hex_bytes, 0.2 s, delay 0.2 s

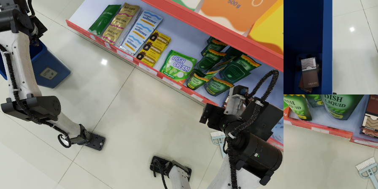R 270 555 64, 14 89 44, 95 -1 -30, 94. L -446 572 390, -45 80 39, 70 5 71, 7. Camera 861, 0 97 23, 100 0 0

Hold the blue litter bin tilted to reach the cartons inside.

80080080080080080000082982B8468767ED75FFFF
